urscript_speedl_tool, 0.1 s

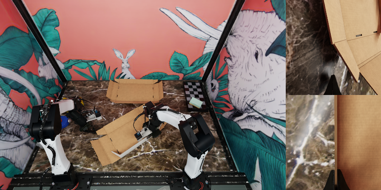R 34 830 360, -26 95 -18, -58 0 82, 3. L -301 852 402, 57 78 -27, 33 -52 -79, 0. Camera 870, 0 77 64, 100 0 0

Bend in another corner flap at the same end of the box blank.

speedl(in_tool([0.000, 0.000, 0.000, 0.00, 0.00, 0.00]), a=5) # right
rq_move(255) # right
speedl(in_tool([0.049, 0.051, 0.019, 0.01, -0.03, 0.03]), a=5) # left
rq_move(255) # left
